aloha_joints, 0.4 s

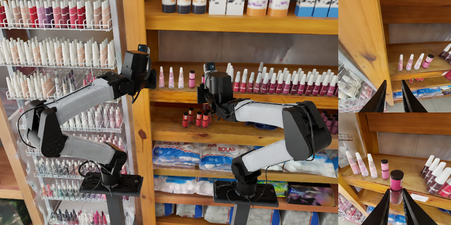R joints 39 49 28 13 25 1, 298 -85 261, 97 22 -13, 23 -97 5, 27. L joints -38 42 46 -22 -31 -10, 269 133 312, 96 -9 -26, -9 -100 1, 32. Camera -695 -38 749, 85 8 -53, 9 -100 0
[-0.665, 0.730, 0.796, -0.377, -0.550, -0.176, 0.34, 0.672, 0.861, 0.490, 0.223, 0.440, 0.014, 0.28]

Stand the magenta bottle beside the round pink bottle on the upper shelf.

[-0.665, 0.730, 0.796, -0.377, -0.550, -0.176, 0.35, 0.645, 1.150, 0.657, 0.452, 0.570, 0.025, 0.18]
